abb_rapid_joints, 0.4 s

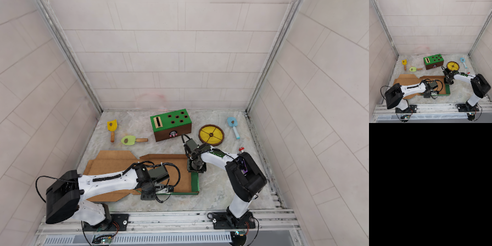R joints 34 98 58 -45 -4 36, 246 -129 25, 4 10 -99, 4 99 10, 37. L joints -61 86 51 -54 -3 29, 123 98 49, 6 0 -100, 100 -2 6, 2. Camera -122 -58 893, 64 -2 -77, -2 -100 1
T_ROB_R: MoveAbsJ [34.0,98.0,57.6,-44.6,-3.9,36.4], vmax, fine, tool0;
T_ROB_R: g_MoveTo 36.6;
T_ROB_L: MoveAbsJ [-61.2,85.6,50.9,-54.0,-3.2,29.0], vmax, fine, tool0;
T_ROB_L: g_MoveTo 2.4;

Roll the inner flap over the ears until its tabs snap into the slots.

T_ROB_R: MoveAbsJ [34.7,99.0,58.0,-46.4,-4.5,36.5], vmax, fine, tool0;
T_ROB_R: g_MoveTo 35.8;
T_ROB_L: MoveAbsJ [-61.1,86.9,49.9,-52.2,-2.7,28.3], vmax, fine, tool0;
T_ROB_L: g_MoveTo 0.0;
